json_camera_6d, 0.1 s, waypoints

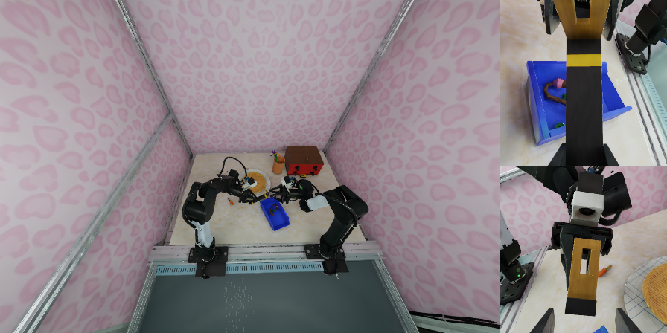R 125 153 820, -100 -2 4, 5 -51 86, 45. L 29 191 838, 90 42 14, -5 39 -92, 24. Camera 887, -1 -64 -77
{"right": {"position": [0.125, 0.153, 0.820], "rotation": [-0.006, -0.858, -0.513, 0.047, -0.513, 0.857], "gripper": 0.045}, "left": {"position": [0.029, 0.191, 0.838], "rotation": [0.443, -0.815, -0.373, -0.047, 0.394, -0.918], "gripper": 0.024}}

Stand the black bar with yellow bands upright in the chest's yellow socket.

{"right": {"position": [0.102, 0.174, 0.829], "rotation": [-0.036, -0.910, -0.413, 0.064, -0.414, 0.908], "gripper": 0.046}, "left": {"position": [0.029, 0.190, 0.838], "rotation": [0.438, -0.815, -0.380, -0.051, 0.399, -0.916], "gripper": 0.013}}
